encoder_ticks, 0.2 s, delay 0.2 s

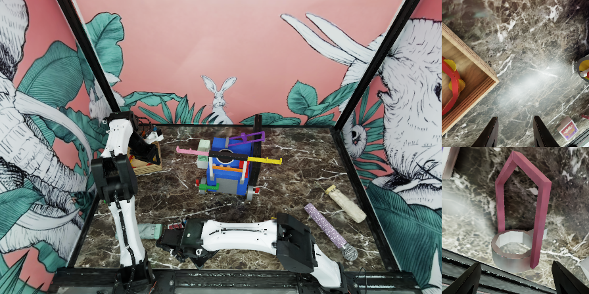R joints 82 127 105 -75 14 41, 100 88 60, 20 -15 -97, 63 -74 25, 76. L joints 8 133 125 -87 20 37, 433 334 108, -2 -35 -94, -41 -85 33, 37. Camera -122 55 888, 63 0 -77, 0 -100 1
2984,3493,3245,1198,2202,2513,76,2139,3556,3472,1055,2272,2466,37

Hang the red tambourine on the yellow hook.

2973,3490,3190,1283,2204,2502,76,2162,3632,3579,1026,2182,2750,38
